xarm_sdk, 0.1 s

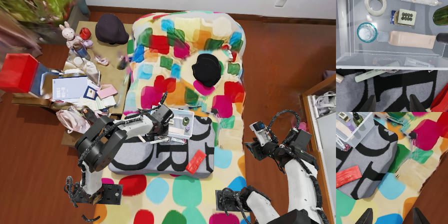R 239 -350 265, 49 29 -82, 50 -86 -1, 45. L 309 53 133, 16 -18 -97, -1 -98 18, 39. Camera 26 17 1016, 41 1 -91, 5 -100 1
right.set_servo_cartesian([239.1, -349.7, 265.2, -179.5, -35.0, 29.9])
right.set_gripper_position(407)
left.set_servo_cartesian([308.5, 52.6, 132.6, 169.4, -9.1, 1.0])
left.set_gripper_position(356)

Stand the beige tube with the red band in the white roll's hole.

right.set_servo_cartesian([239.1, -349.4, 265.3, -179.6, -35.0, 29.9])
right.set_gripper_position(413)
left.set_servo_cartesian([306.7, 93.9, 152.3, 181.1, -16.1, 18.7])
left.set_gripper_position(358)
